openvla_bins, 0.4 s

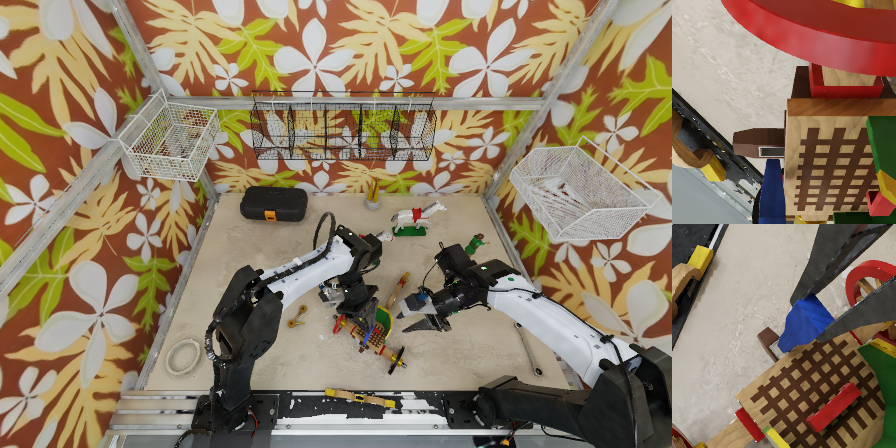R 168 240 644, -76 55 35, -26 -74 62, 32. L 80 254 658, 33 90 27, 55 -42 72, 16. Camera 799, 0 -63 -78

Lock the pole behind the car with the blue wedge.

128 128 128 128 128 128 88 127 131 133 129 129 127 0
